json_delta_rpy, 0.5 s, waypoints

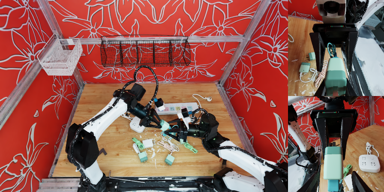R 211 -45 234, 17 98 -9, 92 -19 -34, 57. L 223 -5 252, -33 -81 -49, -93 18 32, 28. Camera -134 63 880, 65 1 -76, -1 -100 -1

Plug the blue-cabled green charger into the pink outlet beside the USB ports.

{"right": {"position": {"x": 3.4, "y": 3.2, "z": 11.1}, "rotation": {"roll": 1.0, "pitch": -1.0, "yaw": -0.6}, "grip": 0.61}, "left": {"position": {"x": 0.2, "y": -0.1, "z": 0.1}, "rotation": {"roll": 0.0, "pitch": -0.1, "yaw": 0.0}, "grip": 0.00}}
